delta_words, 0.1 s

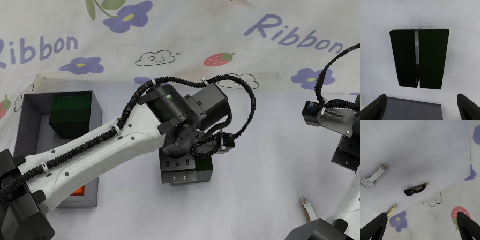R 344 607 252, 17 97 17, 45 -22 87, 93. L -7 676 252, 1 99 12, 9 12 -99, 93. Camera 826, 0 90 44, 100 0 0

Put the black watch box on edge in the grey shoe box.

R right 1 down 2 tipnear 1 ccw 1 tipleft 3 open 1 L right 7 down 11 away 6 tipaway 1 tipleft 2 open 1
